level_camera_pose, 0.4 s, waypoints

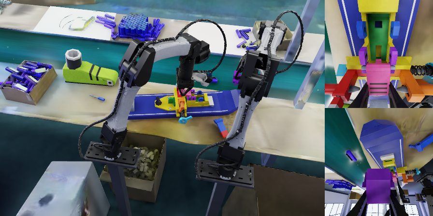R 309 787 895, -46 88 15, -29 1 -96, 34. L 87 870 881, -6 100 0, 6 1 -100, 33. Camera 970, 0 74 67, 100 0 0
R577697474454588515471501404034 L522718470494600500506501400033

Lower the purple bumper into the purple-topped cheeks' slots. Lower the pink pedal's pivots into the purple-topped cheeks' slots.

R577697474454588515471501404000 L522722470493600499506500400000
